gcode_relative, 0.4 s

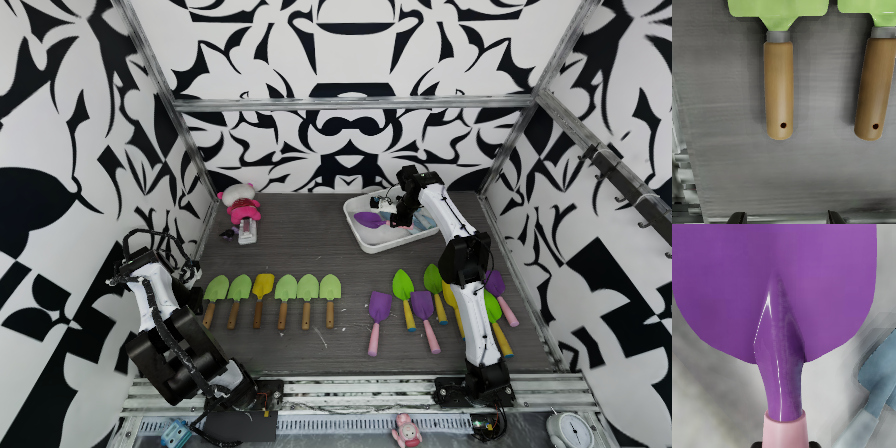R 514 -148 97, 17 22 -96, 96 -26 11, 21. L 187 457 123, 3 -2 -100, -1 -100 2, 38. Camera -120 64 884, 63 -1 -78, -1 -100 0

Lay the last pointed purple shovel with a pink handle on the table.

T1 G91 G1 X-0.2 Y0.0 Z0.0 A-0.1 B0.3 C0.0 S0.0
T2 G91 G1 X-0.4 Y0.3 Z-0.3 A0.1 B-0.1 C0.0 S37.6
